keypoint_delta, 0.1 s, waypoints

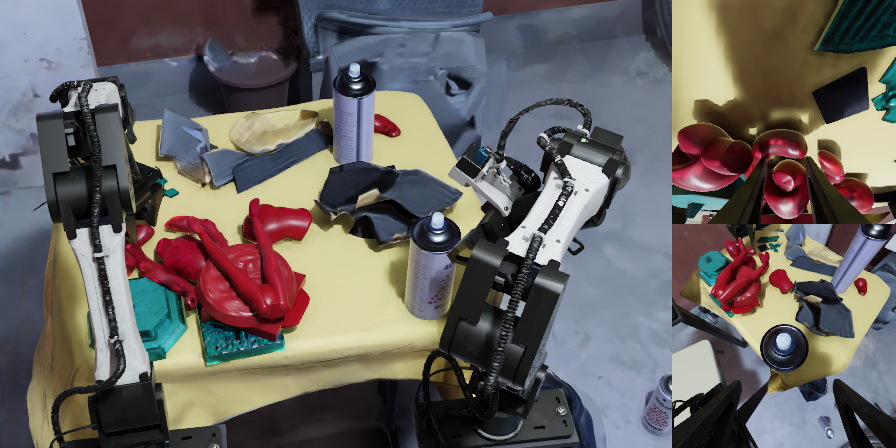R 181 934 792, -59 71 37, 54 1 84, 94. L -301 1086 928, 14 98 -11, 56 1 83, 40. Camera 1125, 0 76 65, 100 0 0

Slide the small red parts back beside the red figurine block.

R500501499498499496502499504 L506473495513501519489500481
